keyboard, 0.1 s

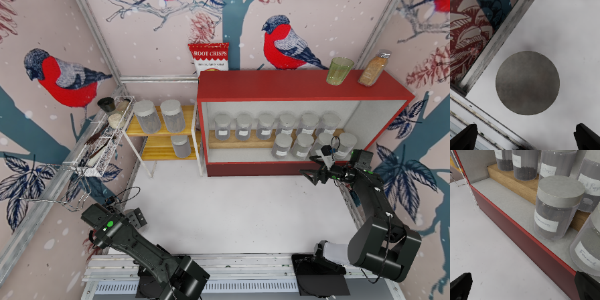R 352 640 459, -69 38 61, 66 2 75, 91. L -378 731 240, -28 87 39, 82 1 57, 91. Camera 883, 0 76 65, 100 0 0

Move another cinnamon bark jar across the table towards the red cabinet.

L> a6 f7 w7 i1 j1
